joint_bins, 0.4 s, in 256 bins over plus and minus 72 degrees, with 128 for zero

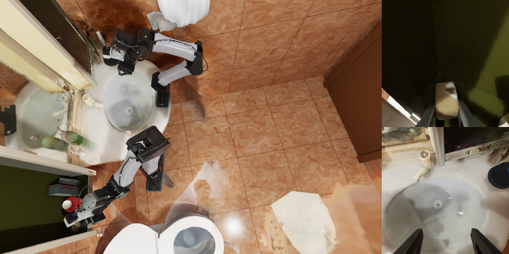R joints 0 38 58 -70 0 0, 177 -224 231, 63 1 -78, 1 -100 -1, 60. L joints 43 68 22 26 1 3, 262 478 139, 69 63 -36, 66 -75 -6, 27. Camera -188 382 1058, 2 -35 -94, -100 -4 0

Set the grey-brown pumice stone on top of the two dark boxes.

128 128 128 128 128 128 166 128 126 129 123 129 129 58
